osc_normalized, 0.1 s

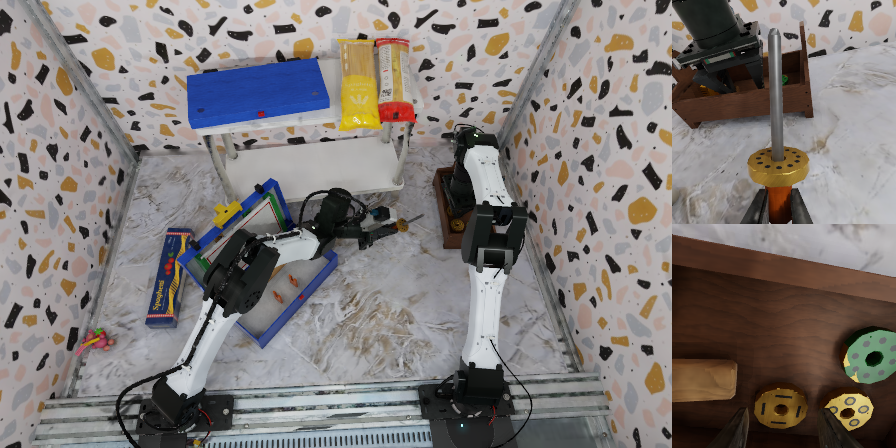R 481 -373 42, -3 -7 -100, -99 -10 3, 47. L 407 -187 71, 9 -96 -27, -98 -4 -19, 15. Camera -121 -12 949, 53 -3 -85, -5 -100 0

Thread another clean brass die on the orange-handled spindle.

[-0.008, 0.000, -0.015, 0.000, 0.005, 0.000, 0.01, 0.000, 0.000, 0.000, 0.000, 0.000, 0.000, 1.00]
